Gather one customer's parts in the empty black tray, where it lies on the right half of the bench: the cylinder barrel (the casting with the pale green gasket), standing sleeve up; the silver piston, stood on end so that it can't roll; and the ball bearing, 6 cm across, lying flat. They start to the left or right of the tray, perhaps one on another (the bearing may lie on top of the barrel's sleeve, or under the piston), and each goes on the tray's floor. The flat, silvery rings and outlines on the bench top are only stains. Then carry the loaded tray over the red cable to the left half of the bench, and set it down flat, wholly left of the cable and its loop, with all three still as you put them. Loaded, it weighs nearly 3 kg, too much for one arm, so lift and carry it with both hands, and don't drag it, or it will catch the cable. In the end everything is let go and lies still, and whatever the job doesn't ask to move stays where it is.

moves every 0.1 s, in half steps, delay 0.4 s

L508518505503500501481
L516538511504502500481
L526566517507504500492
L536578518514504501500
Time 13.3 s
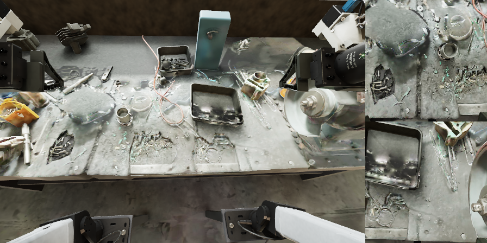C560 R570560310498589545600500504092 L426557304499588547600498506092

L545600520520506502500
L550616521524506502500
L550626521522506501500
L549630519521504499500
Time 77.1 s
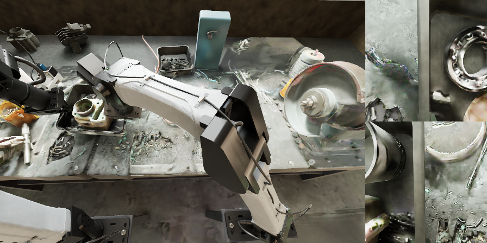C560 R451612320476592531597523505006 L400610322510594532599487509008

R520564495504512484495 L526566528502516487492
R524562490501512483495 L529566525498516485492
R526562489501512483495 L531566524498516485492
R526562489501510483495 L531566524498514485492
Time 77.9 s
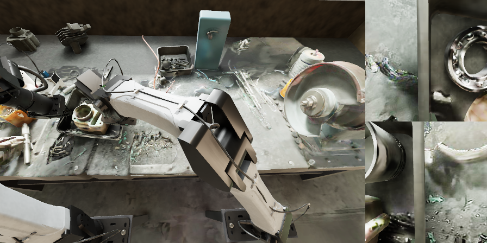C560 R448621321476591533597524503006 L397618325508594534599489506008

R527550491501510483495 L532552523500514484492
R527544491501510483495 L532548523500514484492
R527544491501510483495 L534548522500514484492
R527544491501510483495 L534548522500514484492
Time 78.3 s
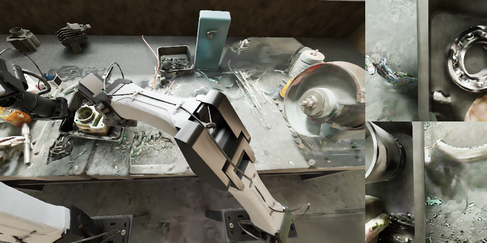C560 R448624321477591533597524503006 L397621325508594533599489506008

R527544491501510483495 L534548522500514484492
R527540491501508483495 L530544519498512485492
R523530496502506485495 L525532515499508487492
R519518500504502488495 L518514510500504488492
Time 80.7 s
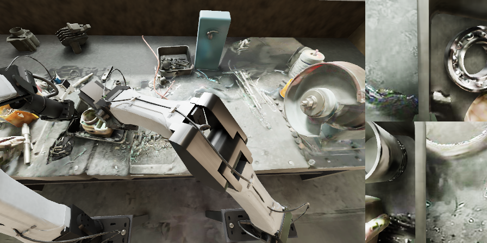C560 R450627321483592537598519499006 L399627327515593532599484501008

R501510495
R500510496
R500508496
R500508496
R500508496
R497508495
R497508495
R497508495498500501524 L499500498500500500521
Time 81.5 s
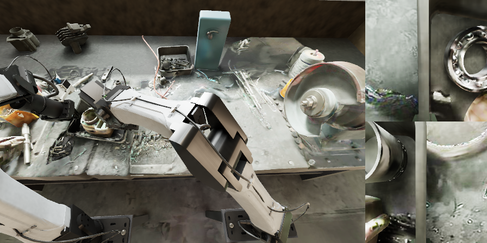C560 R451627321484592537598518499006 L400627327516593532599483501008

R498508497498500501524 L499500498500500500521
R491506496497506507515 L497502495500498500515
R480502491491512517500 L485506483497492499500
R480502491490514518500 L487508482496492500500
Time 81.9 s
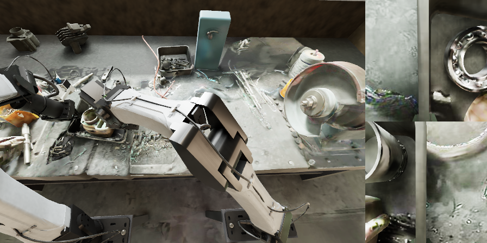C560 R452627321486592537599514502014 L400626328516593532599483500013

R480502491490512518500 L489508481495492499500
R482502490491512517500 L490508483495494499500
R487500489491510512500 L493508485496494500500
R495500491493508509500 L499508487496496500500
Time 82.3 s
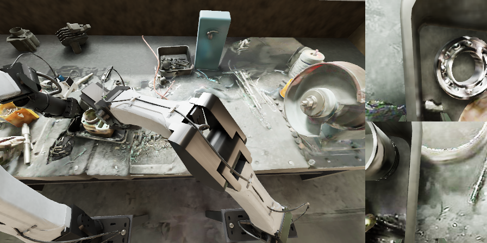C560 R453628321489592539599509505029 L402626329516593534599483497028

R495498496496504505500 L503506489
R499482494 L499486491
R501464495 L498466492
R502432492 L493436492
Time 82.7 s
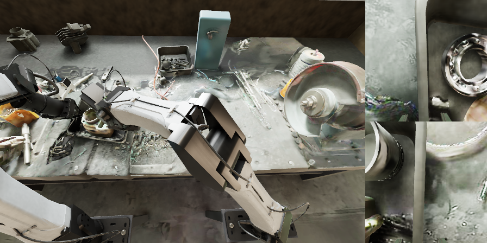C560 R452629320486592536599515500029 L400627328516593533599483500028

R499400494505500504500 L487412498505500504500
R495364496508500509500 L479384508510500505500
R494338494512498512500 L477368512514502508500
R489358502513498513500 L482402516514504508500
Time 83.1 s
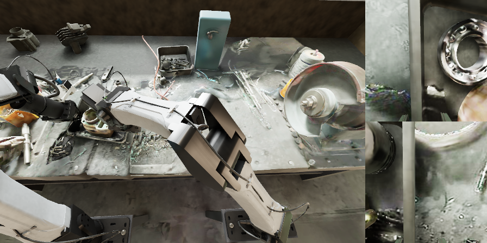C560 R453629318488594533599513498029 L402625324518594528598481502028

R488366503515498514500 L484416516513504506500
R490378499514498512500 L491428508508504502500
R492400498512498509500 L490444511509504504500
R488414503514498512500 L490458518512506504500
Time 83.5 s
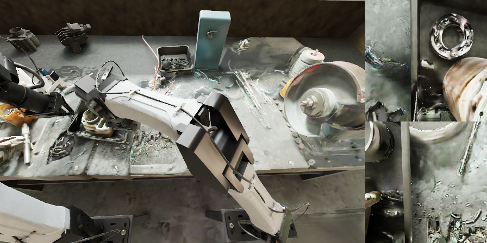C560 R455617316490595530599511497030 L400609322516594530598482503028

R490430506513498511500 L495472515509506504500
R493438504512498509500 L495476515508506502500
R493438504512498509500 L495478515508504502500
R493438504512498509500 L495478515509504504500
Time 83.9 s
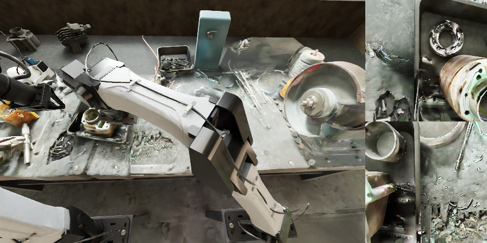C560 R455609315489595531599512497030 L399602322516594530598482504028

R495444503511498507500 L498484513507504503500
R498460504508498505500 L501488509505504501500
R499482503 L500490507
L502496503
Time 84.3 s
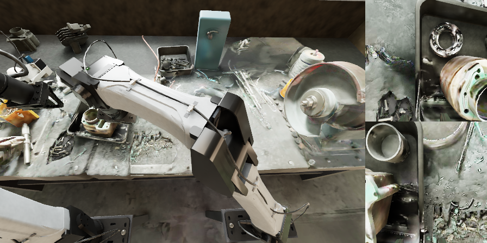C560 R454607315488594532599514498030 L399601322516594531598483502028

R502510499
R500510500
R500510500
R500510500
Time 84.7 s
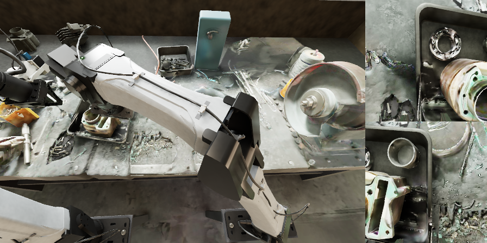C560 R454600316485592536598517498030 L398600323516593532599483500028

R500510500
R500510500
R500508500
R500508500
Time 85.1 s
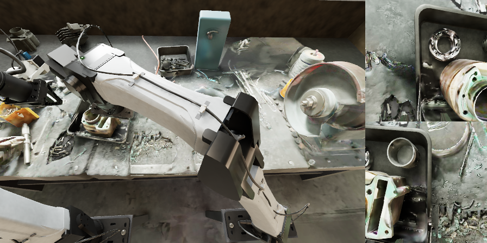C560 R454600316485592536599517499030 L398599323516593533599483500028

R500508500
R500508500
R500508500
R500508500
R500508500
R500508500
R500508500
R500508500
R500506500
R500504500
hold
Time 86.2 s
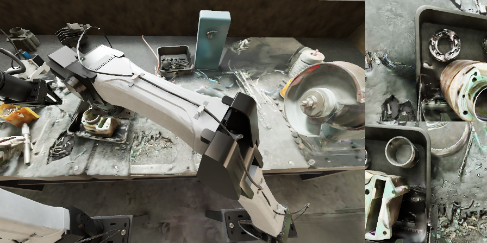C560 R454601316485592535599516499030 L398599323515593533599483500028

done
